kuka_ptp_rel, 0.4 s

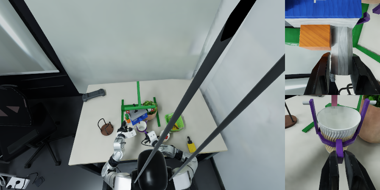R joints -38 -40 49 -28 63 25 -42, 308 0 102, 81 46 -35, 50 -87 1, 9. L joints -27 38 -11 -38 53 39 -52, 355 144 197, 95 -15 -27, -30 -19 -94, 24. Camera -59 41 1023, 62 -3 -78, -6 -100 -1

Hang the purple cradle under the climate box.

R: PTP_REL {A1 -1.72, A2 0.33, A3 -1.09, A4 -0.76, A5 2.70, A6 2.05, A7 -1.86}
R: GRIP(0.0)
L: PTP_REL {A1 0.01, A2 -0.06, A3 0.00, A4 0.01, A5 0.00, A6 -0.01, A7 -0.01}
L: GRIP(0.0)
